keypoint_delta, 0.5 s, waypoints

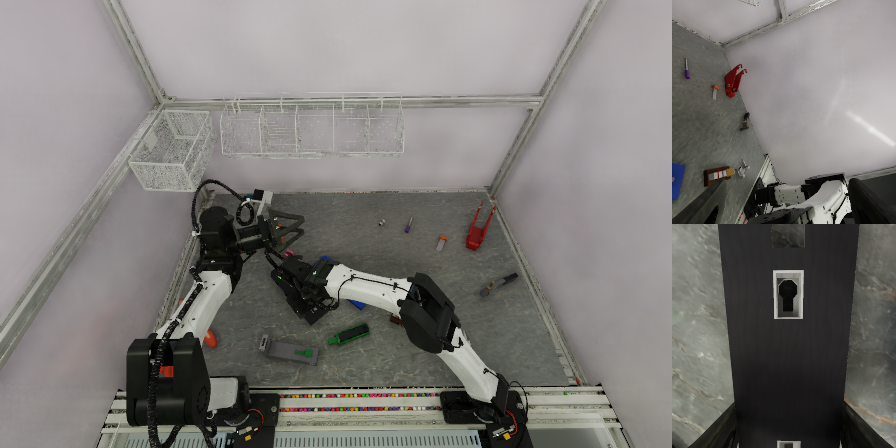R -96 844 389, -22 95 23, 74 1 67, 68. L -94 565 451, 95 1 31, 12 -94 -33, 85. Camera 881, -1 78 63, 100 1 0

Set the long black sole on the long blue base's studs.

R505516495542505521484503466 L500501499501495498499503502
